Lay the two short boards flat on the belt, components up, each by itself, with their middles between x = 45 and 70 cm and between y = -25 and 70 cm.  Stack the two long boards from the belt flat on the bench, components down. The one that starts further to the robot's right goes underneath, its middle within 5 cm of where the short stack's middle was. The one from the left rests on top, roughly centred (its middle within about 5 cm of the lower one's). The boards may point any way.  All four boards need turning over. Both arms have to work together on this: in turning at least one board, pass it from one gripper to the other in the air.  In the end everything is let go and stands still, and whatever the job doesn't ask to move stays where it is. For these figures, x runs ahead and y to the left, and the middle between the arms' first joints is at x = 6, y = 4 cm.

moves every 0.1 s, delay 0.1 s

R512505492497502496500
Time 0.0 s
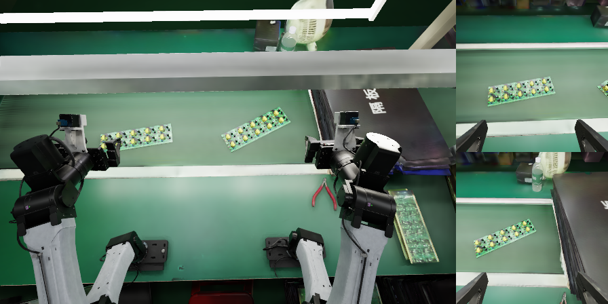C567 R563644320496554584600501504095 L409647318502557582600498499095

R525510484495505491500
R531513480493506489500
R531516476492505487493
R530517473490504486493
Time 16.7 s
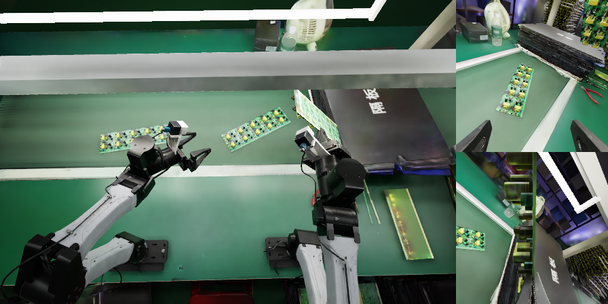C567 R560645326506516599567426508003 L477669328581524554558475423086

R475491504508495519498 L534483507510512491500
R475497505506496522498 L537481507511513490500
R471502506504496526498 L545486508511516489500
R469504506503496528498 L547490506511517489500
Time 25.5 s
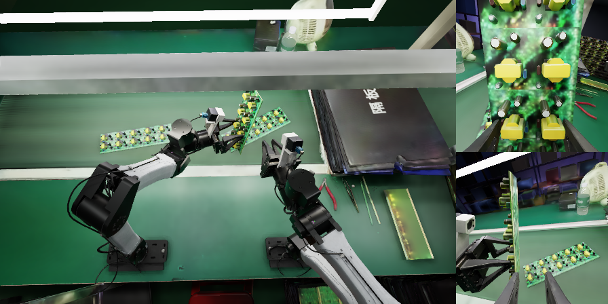C567 R529655321476519595595524520029 L502669342593508536537482409066

R533505496491506488500 L457508505491495509490
R534506497490505486500 L456510504490495509490
R523508496491503489500 L468509499492498507490
R522509493491502489500 L468511497491498507490
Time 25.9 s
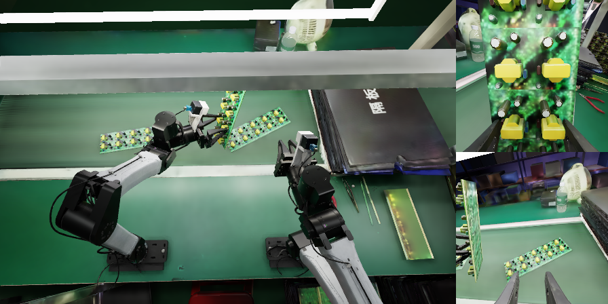C567 R539654321486525596598516510029 L490670346589516543545479413066

R524508491490502489500 L465512497490497507490
R533505491490504488500 L459510497490496507490
R524503492492502490500 L466505498493497505490
R521506489491501490506 L467504496493497505490
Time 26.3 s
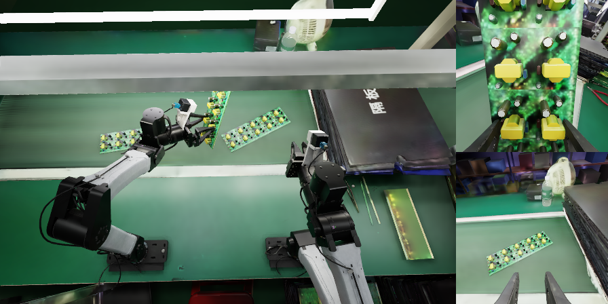C567 R549654320496534594600508502029 L478673349584526547553475419066

R522509487490501490506 L467505495492497505490
R530507485489504489500 L461503496491496506490
R522505488492502491500 L469498497494497504490
R519506486491501491500 L469496498494497504490
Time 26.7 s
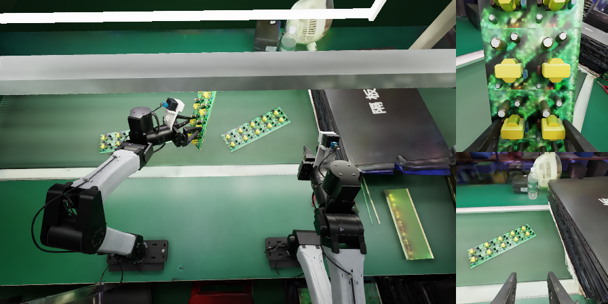C567 R559655316505541591600499495034 L467677350578535551561472426066

R521508483490502490500 L468496497494497504490
R528507480490504489500 L461497498493495505490
R520506485492502492500 L468495497495496503490
R518507483491501492500 L469496496494496504490
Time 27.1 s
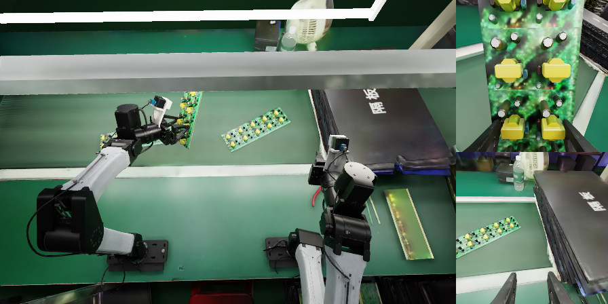C567 R569655311517548586598488487034 L453679352571544555569470435066

R519507482491501491500 L467497496493496504490
R525506479490503490500 L460497498492494505490
R517506484492501492500 L467497498494495504490
R515507484492500492505 L468501496492495504490
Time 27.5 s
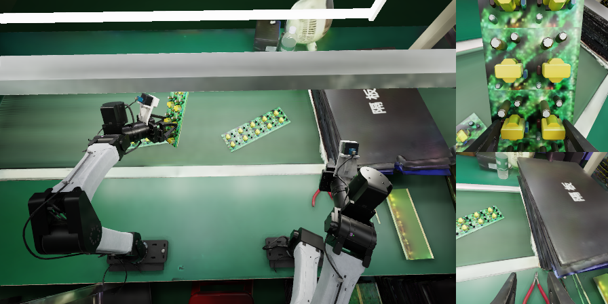C567 R576656306526552581596480482034 L443679353565550557575470441066

R516508482491501491505 L468505495490495504490
R523508478490503490500 L461506496489494505490
R516506484492501492500 L468506497491495503490
R515506485492500492500 L468511496490495503490
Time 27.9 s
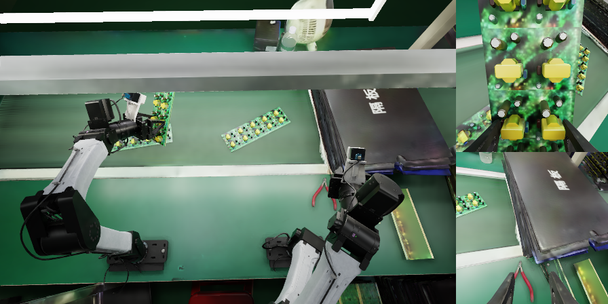C567 R583658300536556575593471478038 L432678354557556560581471449066

R516508484492500492500 L468513494488496503490
R522509481491503491500 L461511496487494504490
R516509486493501493500 L468508496490495502490
R515512487492500493500 L469508494489495502490
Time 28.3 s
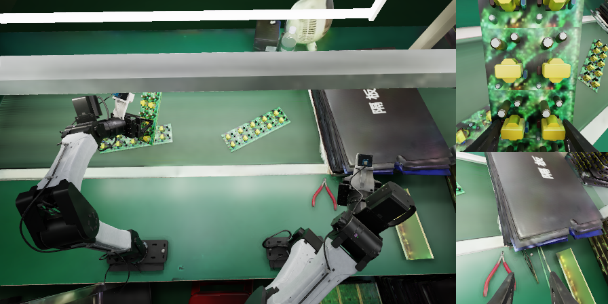C567 R591659294546557568588461474038 L420680356549564560587473458066

R518515486490500493500 L468510493488496502490
R524518482489503492500 L461510495487495503490
R517517488491501494500 L469509494489495502490
R519517489491500494500 L470510491488495502490
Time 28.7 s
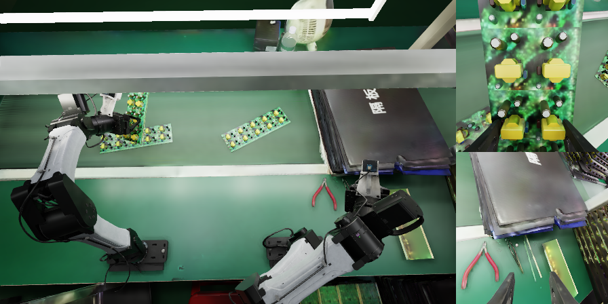C567 R597661289554558561583451473038 L408681357541570558591475467066

R523517487491501493500 L470510491488495501490
R529519483490503492500 L463510494487494502490
R522516489492501494500 L470509492489495501490
R522515491492500493506 L470510491488495501490
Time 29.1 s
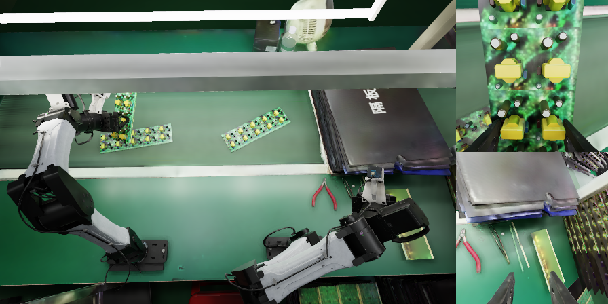C567 R605666282562560551577443473038 L395683358531577555595479477066

R525515489491501492506 L470510490487495500490
R530520484489503491500 L463510493487494501490
R524517487491503493500 L471510490489495500490
R525516486491503492500 L472512488488494500490
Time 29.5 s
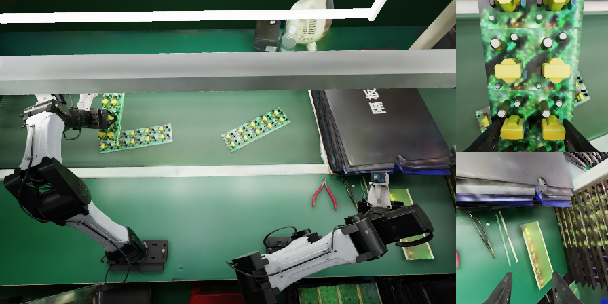C567 R612670278567559544573436476043 L383684360523582552597482485066

R527516485490504491500 L472513488487494500490
R532520481488505490500 L464513492486493501490
R525517486490504493500 L472512490488494500490
R525515486490504492500 L471516487488493500490
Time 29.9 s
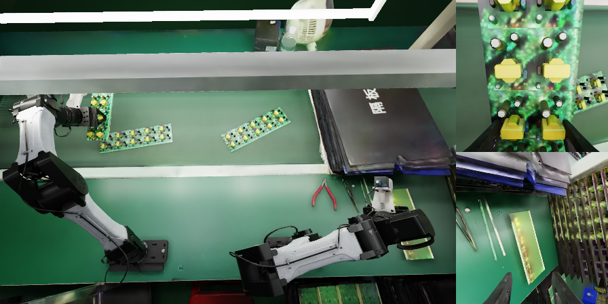C567 R619674275572558537568429479043 L373686361516586548599486492066

R526515486490504490500 L472518485487493499490
R529520484489506490500 L466519489486492500490
R522517487491505493500 L473517489488494499490
R521513489492505492505 L474520485488493499490
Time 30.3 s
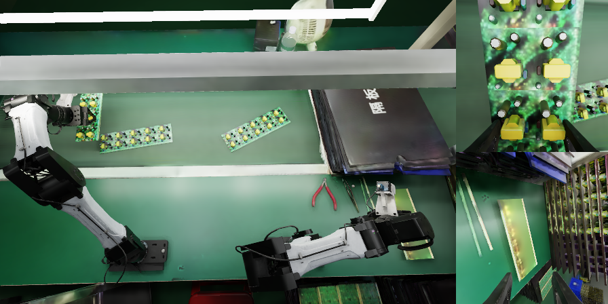C567 R627680271578557528562423484043 L360689362507591542600492502066

R521512490492505490505 L475523483487492499490
R522517489491505490500 L469525486487491500490
R517513491492504492500 L476522487489492498490
R516512493492504492500 L478527484489492498490
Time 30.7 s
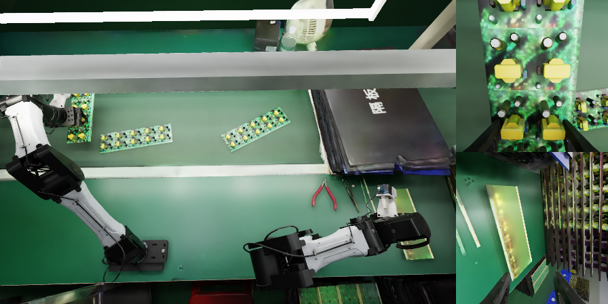C567 R632685268582554521556418487048 L349694362499593536600497508066

R516512495492505490500 L479531483488491497490
R515514496492505490500 L479531485489491498490
R512517498492504490500 L480537487490492497490
R510513499492504490500 L486538485491493496490
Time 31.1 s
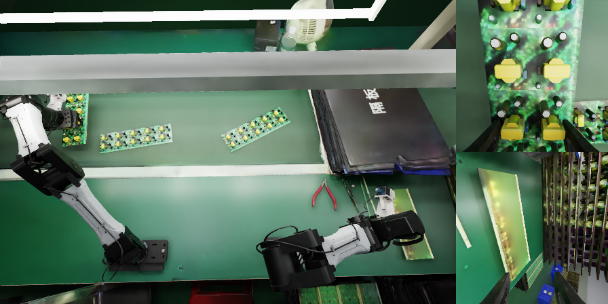C567 R636690268585551515552415491048 L343701361495595531599501514066

R509508500493504489500 L490535488492494496490
R507503499495504491500 L495524490494495497490
R505503499495504491500 L498520493496496497490
R502505500496504492500 L499517494498497497490
